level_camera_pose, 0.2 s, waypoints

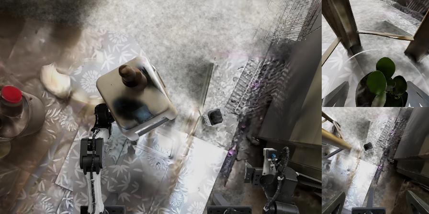R 364 1071 -157, 1 89 45, 100 0 -1, 94. L -173 1538 100, 72 45 52, 60 -3 -80, 88. Camera 1220, -1 100 6, 100 1 0
R591768211501589545600500499094 L457885275572545552560497420088

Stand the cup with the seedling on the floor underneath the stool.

L458889287565545561568500427078
